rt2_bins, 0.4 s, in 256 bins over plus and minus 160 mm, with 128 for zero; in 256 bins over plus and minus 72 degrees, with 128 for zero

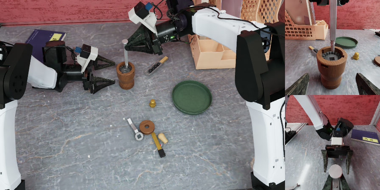R 422 17 181, -10 94 -32, 99 10 -3, 9. L 418 79 66, 1 -100 -8, -100 -1 2, 78. Camera -117 4 714, 56 -3 -83, -5 -100 0

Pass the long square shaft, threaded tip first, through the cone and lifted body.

0 128 128 128 128 128 128 255 129 116 128 128 128 128 40
